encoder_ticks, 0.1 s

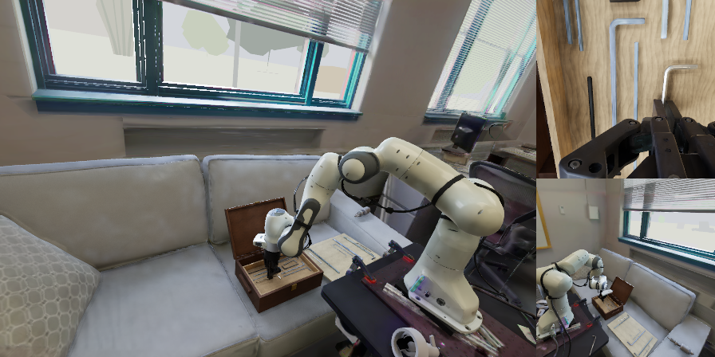R joints 24 74 3 -95 -16 163 -46, 470 271 76, -9 -4 -100, -99 7 8, 3. Camera -196 864 991, 73 -53 -43, -52 -84 16
2323,2885,2084,972,1867,3903,1523,3

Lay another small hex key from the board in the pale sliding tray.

2325,2889,2079,977,1863,3908,1511,0
